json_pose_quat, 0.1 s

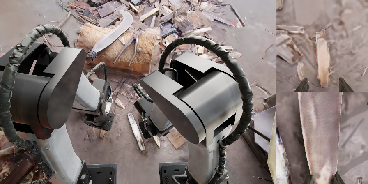R 173 -62 23, 10 3 -99, 34 -94 1, 28. L 190 136 38, -6 1 -100, -29 -96 0, 44. Camera 63 11 725, 36 -3 -93, -3 -100 2
{"right": {"position": [0.173, -0.062, 0.023], "rotation": [0.005, -0.984, -0.170, -0.052], "gripper": 0.028}, "left": {"position": [0.190, 0.136, 0.038], "rotation": [0.003, -0.989, 0.146, 0.029], "gripper": 0.044}}

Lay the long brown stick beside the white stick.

{"right": {"position": [0.179, -0.057, 0.013], "rotation": [0.010, -0.983, -0.174, -0.062], "gripper": 0.000}, "left": {"position": [0.198, 0.133, 0.019], "rotation": [0.003, -0.990, 0.142, 0.007], "gripper": 0.043}}
